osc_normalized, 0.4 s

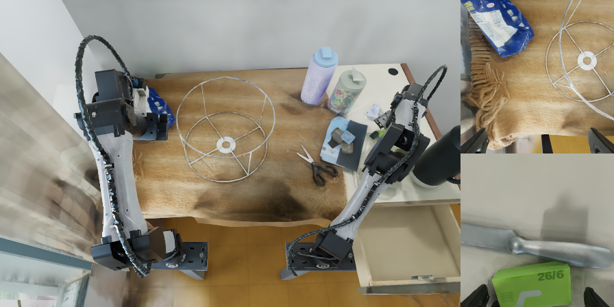R 432 -553 28, 11 -30 -95, -92 -40 2, 88. L 278 270 311, 49 -2 -87, -2 -100 0, 93. Camera -127 36 914, 48 2 -88, 1 -100 -2

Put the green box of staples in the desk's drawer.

[0.000, 0.000, -0.038, 0.000, 0.000, 0.000, -0.90, 0.000, 0.000, 0.000, 0.000, 0.000, 0.000, -1.00]
